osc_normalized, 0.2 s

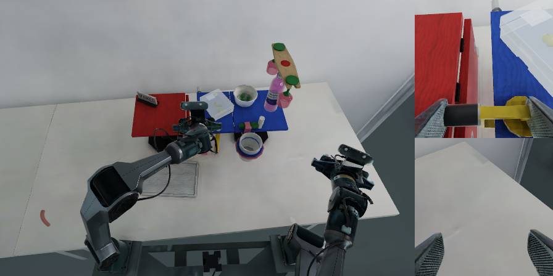R 197 -419 253, 71 -44 -55, -51 -86 2, 80. L 406 20 208, 77 5 -64, 3 -100 -4, 72. Camera -123 11 916, 54 -3 -84, -4 -100 1

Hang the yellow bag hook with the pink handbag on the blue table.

[0.000, 0.000, 0.000, 0.000, 0.000, 0.000, -0.61, -0.002, 0.000, 0.000, 0.001, 0.004, 0.000, -0.20]
